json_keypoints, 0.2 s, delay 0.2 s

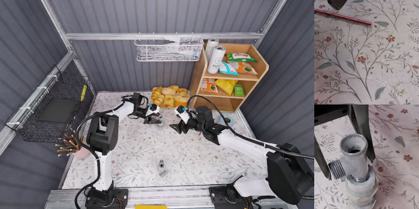R 342 -48 160, 51 73 -46, 82 -57 -1, 78. L 376 35 128, -17 -92 -35, -98 20 -5, 40. Camera -60 57 791, 64 -1 -77, -2 -100 -1
{"right": {"points": [280.8, -135.9, 215.5, 301.4, -20.2, 160.8, 381.9, -76.7, 159.9]}, "left": {"points": [396.5, 145.5, 170.5, 347.0, 41.0, 126.4, 405.6, 29.1, 129.7]}}

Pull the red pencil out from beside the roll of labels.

{"right": {"points": [280.7, -136.2, 215.3, 301.3, -20.5, 160.6, 381.8, -76.9, 159.8]}, "left": {"points": [397.9, 144.9, 158.8, 366.9, 36.9, 115.6, 386.5, 32.9, 116.2]}}
